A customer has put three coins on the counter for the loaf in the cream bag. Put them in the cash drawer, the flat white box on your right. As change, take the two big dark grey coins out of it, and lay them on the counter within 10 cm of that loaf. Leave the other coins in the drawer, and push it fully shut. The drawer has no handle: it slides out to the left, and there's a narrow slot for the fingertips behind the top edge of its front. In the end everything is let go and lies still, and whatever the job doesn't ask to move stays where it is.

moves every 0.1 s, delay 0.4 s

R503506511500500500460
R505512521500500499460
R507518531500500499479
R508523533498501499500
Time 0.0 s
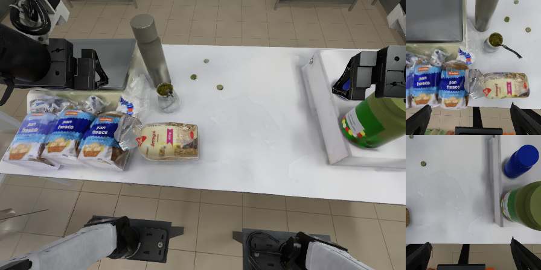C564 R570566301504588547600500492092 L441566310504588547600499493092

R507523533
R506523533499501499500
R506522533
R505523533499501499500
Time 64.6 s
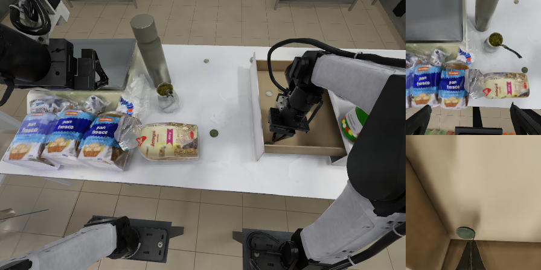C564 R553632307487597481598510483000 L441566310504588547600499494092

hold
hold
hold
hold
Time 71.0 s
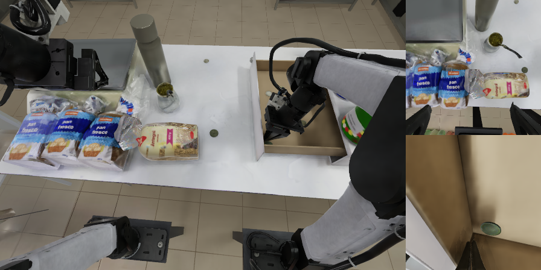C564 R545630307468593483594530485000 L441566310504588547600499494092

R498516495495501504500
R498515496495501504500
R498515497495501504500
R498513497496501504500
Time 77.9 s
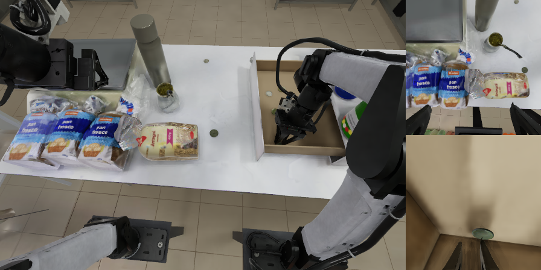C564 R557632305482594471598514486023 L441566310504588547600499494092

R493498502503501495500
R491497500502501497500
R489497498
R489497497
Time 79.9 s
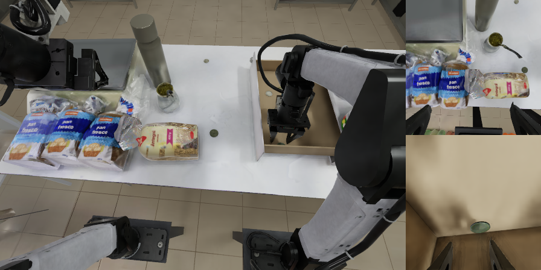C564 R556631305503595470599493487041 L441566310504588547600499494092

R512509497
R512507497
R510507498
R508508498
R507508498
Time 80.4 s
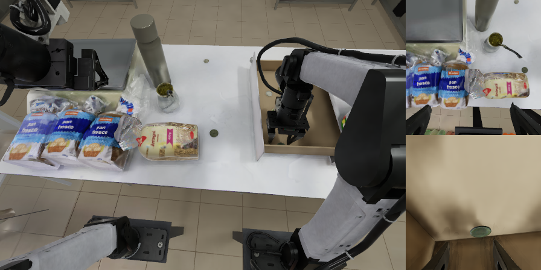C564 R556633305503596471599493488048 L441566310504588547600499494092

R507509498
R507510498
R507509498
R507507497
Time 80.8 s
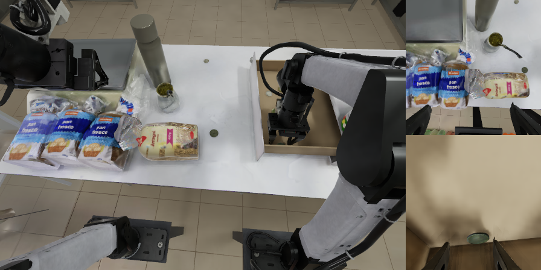C564 R557635305502596472599494488048 L441566310504588547600499494092

R507507497
R507507497
R507507497
R507507497
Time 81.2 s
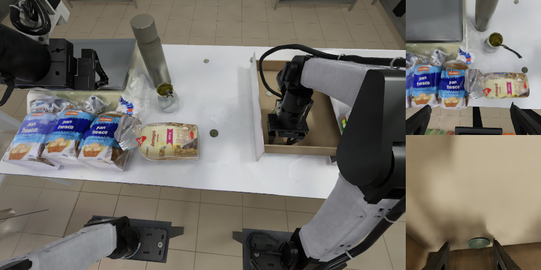C564 R557636305502596473599494488048 L441566310504588547600499494092

R507506497
R506506497
R505506497497500498500
R504506497497500498500
R504506497497500498500
R504505497497500498500
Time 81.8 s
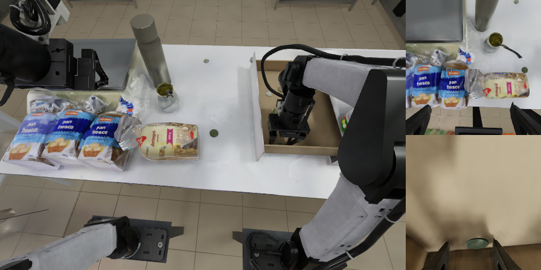C564 R558636305501596473599496488049 L441566310504588547600499494092

R504505497497500498500
R504505498497500498500
R504505498498500498500
R504505498
R504505497497500498500
R504505497497500498500
R504505498498500498500
R504505497497500498495
R504505497497500498495
R504505498498500498494
R505505498498500498494
R505505497497500498494
R505505497497500497494
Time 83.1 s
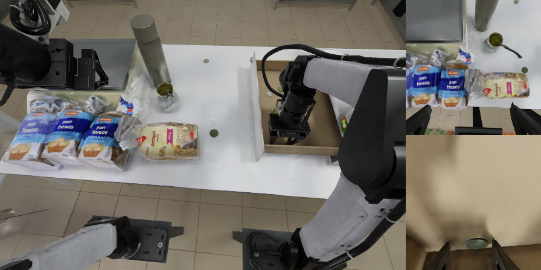C564 R558636305500596473599496488046 L441566310504588547600499494092

R505505498498500497494
R505505498498500497494
R505505498498500497494
R505505498498500498494
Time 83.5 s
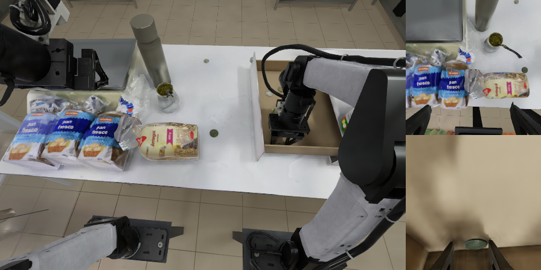C564 R558636305500596473599497488037 L441566310504588547600499494092

R504505498498500498494
R504505498498500498494
R504505498498500498494
R503505498498500498494
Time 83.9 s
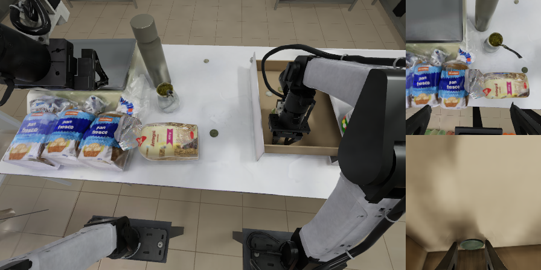C564 R558636305500596473599496488029 L441566310504588547600499494092

R503505498498500498495
R503505497498500498494
R503505497498500498494
R503506497497500498494
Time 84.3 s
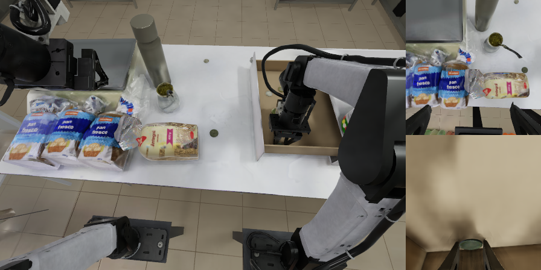C564 R558636305501596473599496488024 L441566310504588547600499494092

R503506496497500499494
R502506496497500499494
R502506496497501499495
R502506496497500499495
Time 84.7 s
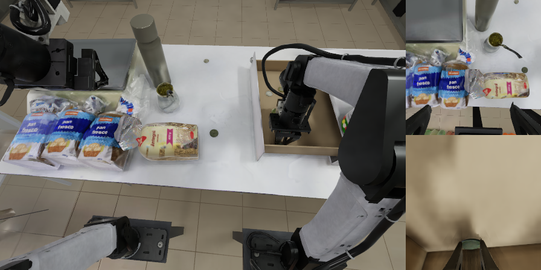C564 R558636305501596473599496488017 L441566310504588547600499494092

R501506496497501499495
R500506496497501500495
R498506496
R497506497
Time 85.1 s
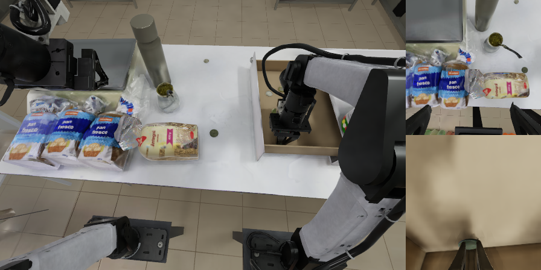C564 R559636305502596473599495489009 L441566310504588547600499494092

R496506496
R496506496
R497498498
R497490499
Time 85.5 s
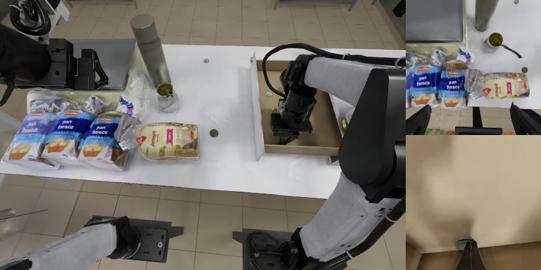C564 R560636305504596473599493489000 L441566310504588547600499494092

R497481504
R497473508
R496476514504500501500
R496482514506500501500
R495487509504501502500
R495488508504501502500
R495488508504501502500
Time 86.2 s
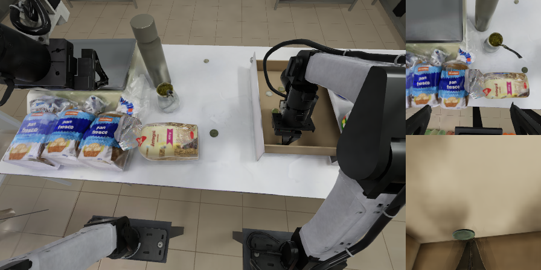C564 R560633304504594467599492489000 L441566310504588547600499494092

R495488509504501502500
R495490507504501502500
R495492505503501502500
R496494502
R496495502
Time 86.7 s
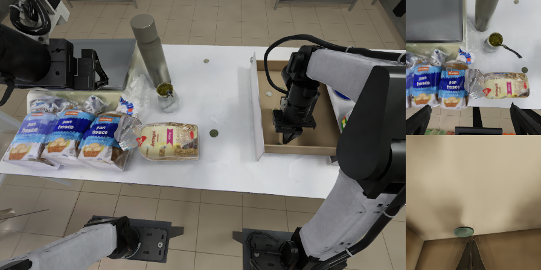C564 R561631305504595468599492489000 L441566310504588547600499494092

R497496502
R498496501
R499496501
R500496501
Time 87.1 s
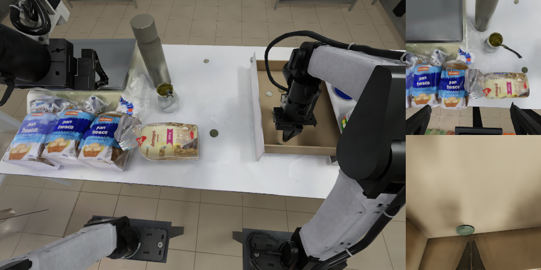C564 R560630306503595469599493488000 L441566310504588547600499494092

R500498501
hold
hold
hold
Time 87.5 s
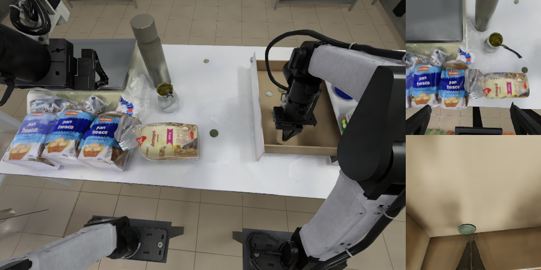C564 R560630306502595470599494487000 L441566310504588547600499494092

R498501497501499499540
R496503495502499499540
R496504494502500499522
R495507491
R496512490
R496515490
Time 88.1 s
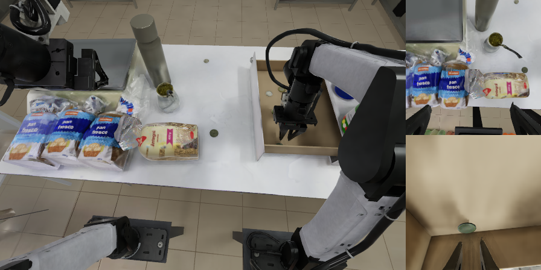C564 R560629307502596472599494487029 L441566310504588547600499494092

R497517490
R497517490
R497514491
R497513491498498500500
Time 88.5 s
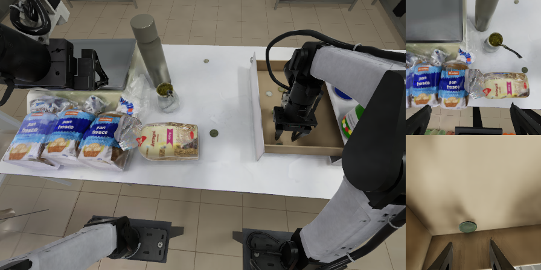C564 R559629306503597474599493486040 L441566310504588547600499494092

R497514491
R497513491497498500500
R497512492497498500500
R497513493
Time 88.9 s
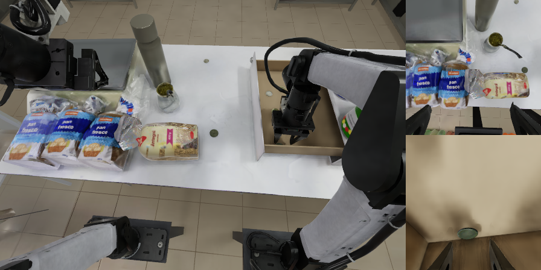C564 R559632305503597474599493486040 L441566310504588547600499494092

R497515492497498500500
R497515491497498500500
R497513492497498500500
R497512491496498500500
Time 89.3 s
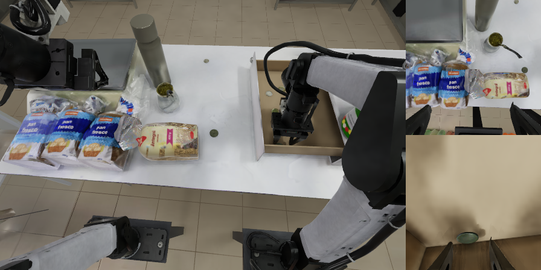C564 R559634305503597475599493486040 L441566310504588547600499494092

R497511492496498500500
R497511492496498500500
R497511492496498500500
R497511492496498500500
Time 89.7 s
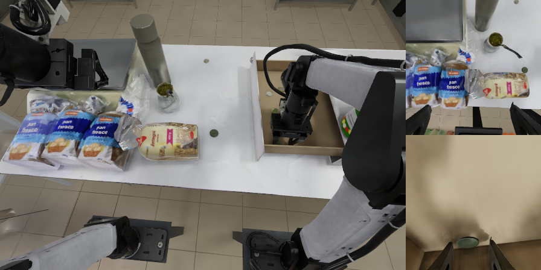C564 R559635305503597475599494486040 L441566310504588547600499494092

R498509493497499500500
R499508495
R499507495
R499507495
R499507495
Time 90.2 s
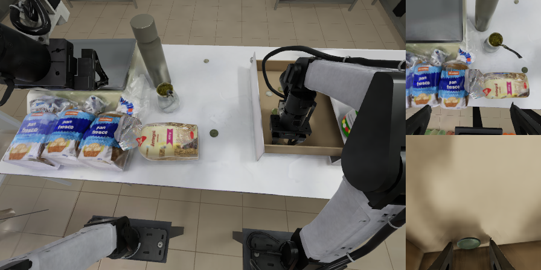C564 R559636304503597475599493487040 L441566310504588547600499494092

R499507495
R499507495
R499507495
R499507495
R499507495
R499507495
R499508495498499501500
R499508495498499502500
R499509495498499503493
R499509495498499504493
R500509495497500504500
R501509495497500502500
R500509495497500502500
R500509495497501502500
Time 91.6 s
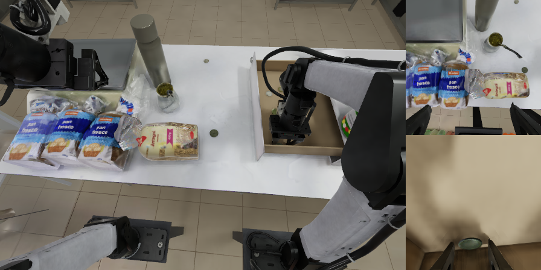C564 R558636304502597475599495488036 L441566310504588547600499494092

R501509495497501502500
R501509495497501502500
R500509495497501502500
R500509495497501502500
R500509495497501502500
R500509495497501502500
R500509495497501502500
R500509495497501502500
R500509495497501502500
R500509494497501502500
R500509493497501502500
R500509493497501502495
R500509493497501502495
R501509493497501501494
R502508493497501501494
R501508493497501501494
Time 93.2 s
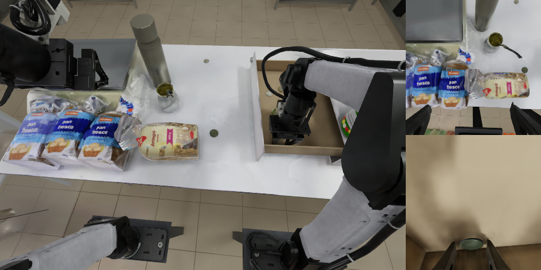C564 R558636304501597475599496489033 L441566310504588547600499494092

R501509493497501501495
R501509493497501501495
R502499498497501501507
R502489503497501501500
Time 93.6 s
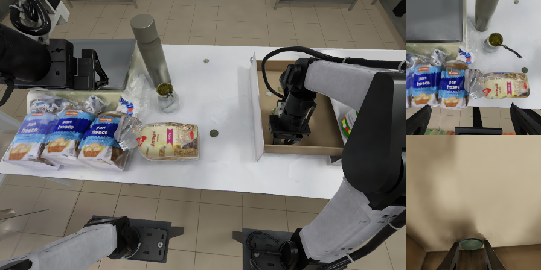C564 R558636304501597475599496488027 L441566310504588547600499494092

R503481508
R503474511
R503483511
R503492510
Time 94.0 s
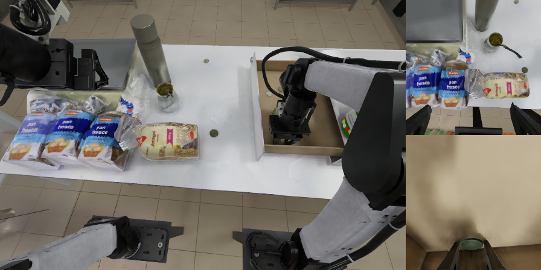C564 R558636304501597475599496489027 L441566310504588547600499494092

R502497505
R502498504
R502498504
R502499504
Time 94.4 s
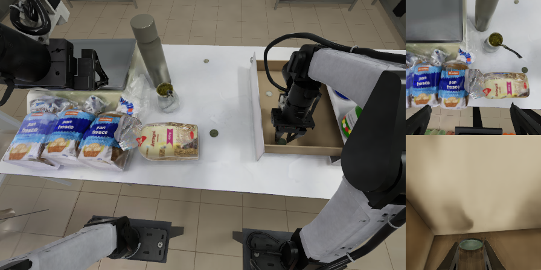C564 R558630306501596474599496489027 L441566310504588547600499494092

R502499502
R502499501
R502499501
hold
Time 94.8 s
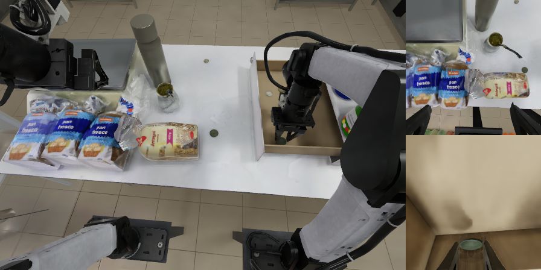C564 R558629306500596474599497488027 L441566310504588547600499494092

hold
hold
hold
R497488503501503501500
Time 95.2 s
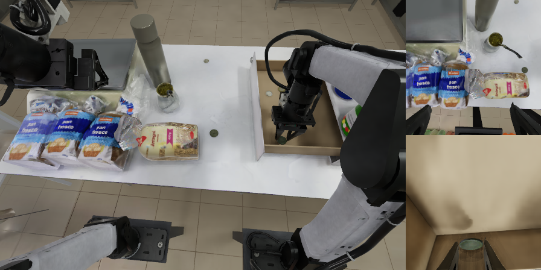C564 R558629307500597474599497488027 L441566310504588547600499494092

R494476507502506501500
R488462513505511500500
R482453516507516500500
R473454516508519500500
R465458516509520499500
R457470513507519499500
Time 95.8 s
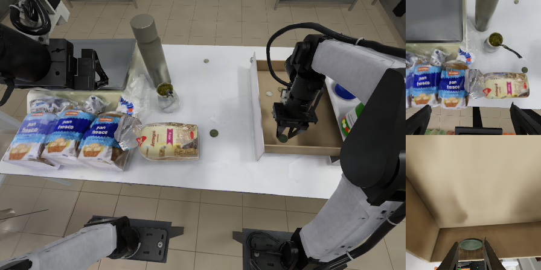C564 R557624307498596473599498486027 L441566310504588547600499494092

R455479511506519499500
R454490510504518500500
R455496509502518500500
R455504509500516500500
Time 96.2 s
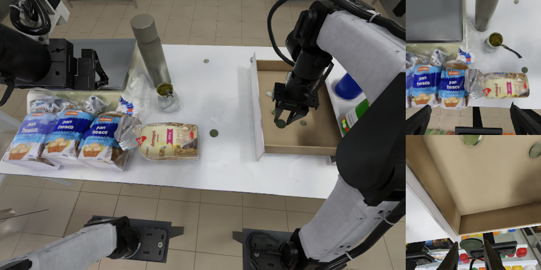C564 R551612313495598479595498470027 L441566310504588547600499494092

R456510510499516499500
R456513510498515499500
R457514512499514500500
R458516512499513500500
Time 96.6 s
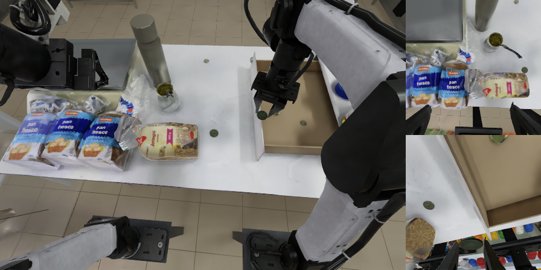C564 R538608316493598484590500456027 L441566310504588547600499494092

R458518511499513500500
R459520511499513500500
R459520510499512501500
R460522509499511501500
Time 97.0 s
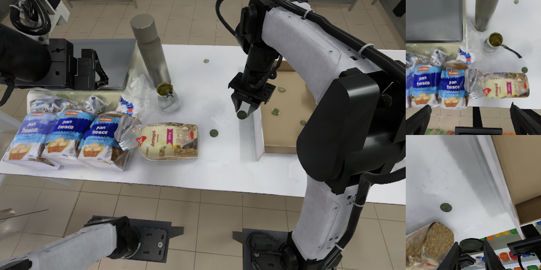C564 R525612320491598482584498446027 L441566310504588547600499494092

R461523509499511501500
R462526508499510500500
R465526507499510500500
R474519504499508500500
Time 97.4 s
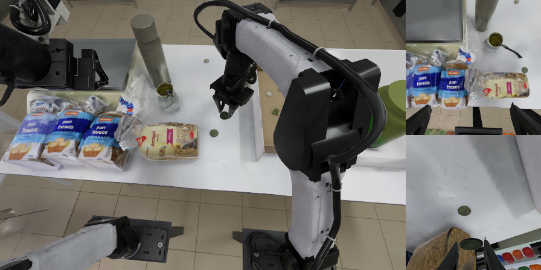C564 R514619324489598482578497437027 L441566310504588547600499494092

R480517502499506500500
R484517503500505500500
R484518503501503500500
R485518500
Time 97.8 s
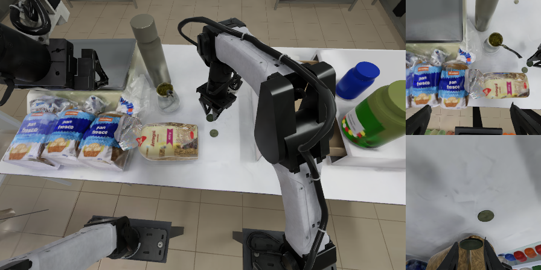C564 R504628327487597481572496431027 L441566310504588547600499494092

R488512497
R491512495
R492513495499501499500
R493516493
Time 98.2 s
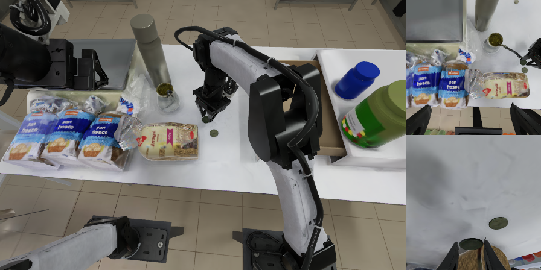C564 R501633329486597482569497428027 L441566310504588547600499494092

R494518491497501499500
R495519490497500499500
R495517490497500498500
R495515490497500498500
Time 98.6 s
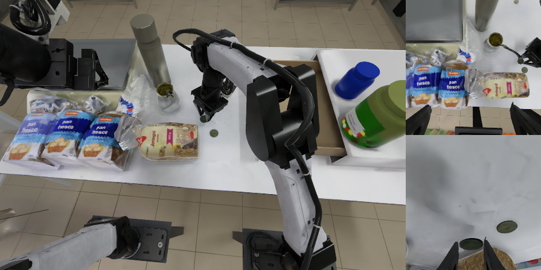C564 R499634330485598484568499427027 L441566310504588547600499494092

R495512491498500498514
R495511491498500498512
R495510491498500498506
R495509491
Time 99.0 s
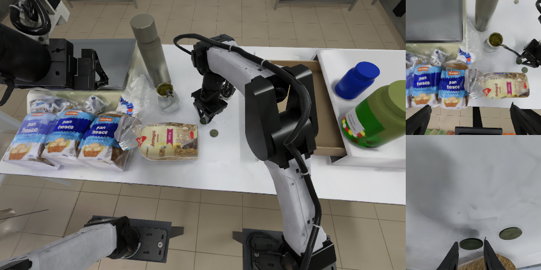C564 R499637330484597484568499427027 L441566310504588547600499494092

R495509491
R496509491
R496506493
R498504496
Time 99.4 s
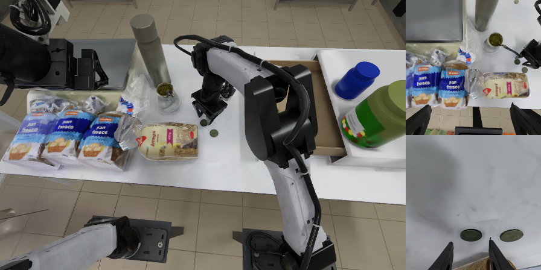C564 R499638330484597484568499426039 L441566310504588547600499494092

R500502499
hold
hold
hold
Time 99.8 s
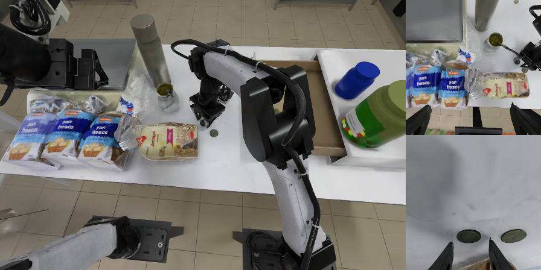C564 R498640328485597482568497427039 L441566310504588547600499494092

R501488502502499498500
R501475503504498496500
R502470516509494492500
R502468531516490490500
R504477540519487489500
R509487539518484487500
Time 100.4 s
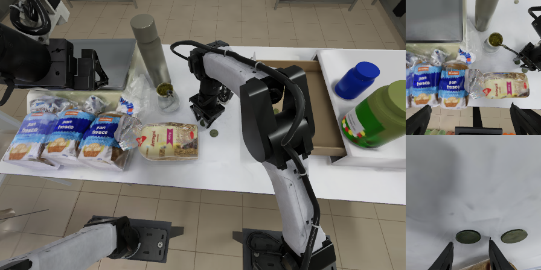C564 R498640327486597481568495427039 L441566310504588547600499494092

R512492538517483486500
R512490538518482486500
R511487539519482487500
R510485541520482487500
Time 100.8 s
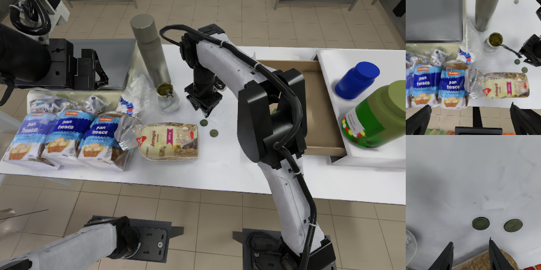C564 R497632335495600493573499431039 L441566310504588547600499494092

R509485542520482488500
R509486542520482488500
R508487541519482489500
R511490538518482488500
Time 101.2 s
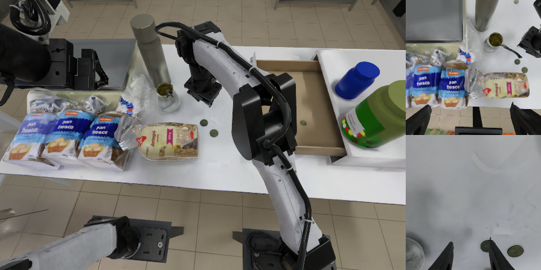C564 R500631345506599509582500443039 L441566310504588547600499494092

R513492536516482488500
R514488536516482489500
R513482539518482491500
R516482540517483491500
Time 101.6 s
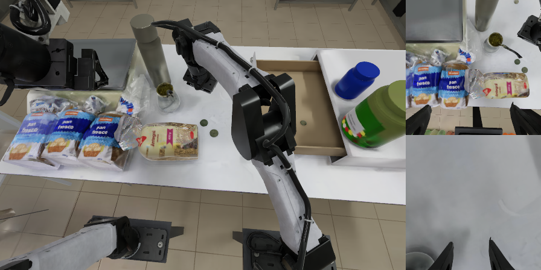C564 R499630359509594532591506458039 L441566310504588547600499494092

R517479541517483492500
R515477544518483494500
R513485542516482495500
R510493540514481496500
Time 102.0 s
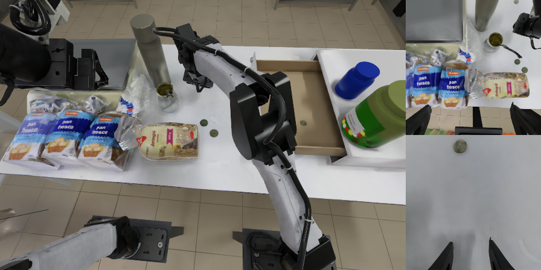C564 R498633371507586550597506477039 L441566310504588547600499494092

R507502540512480497500
R506512537510481497500
R504507528507485497500
R502495527508486499500
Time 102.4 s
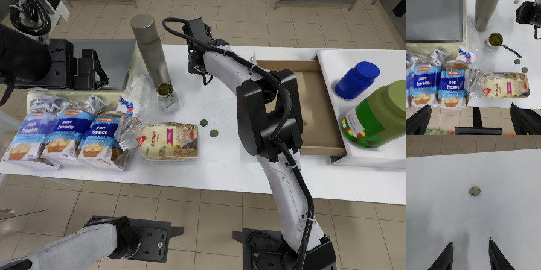C564 R499628386499573569600507494039 L441566310504588547600499494092

R499482529511487501500
R500480530512488502500
R504485525509490502500
R506490519507493501500
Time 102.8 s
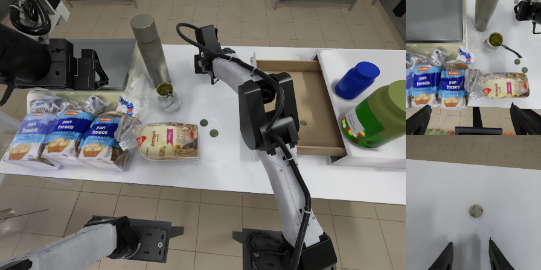C564 R501635395490568572599505510039 L441566310504588547600499494092

R506492515505495501500
R505491513505496501500
R505491512505496501500
R507493512504496500500
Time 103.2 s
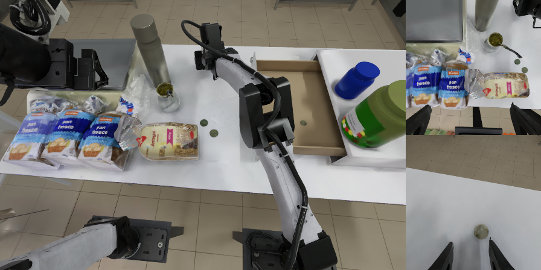C564 R499634401480562576598506520039 L441566310504588547600499494092

R508493512504496500500
R509492511504497500500
R509491509503498500500
R508488509503499500500
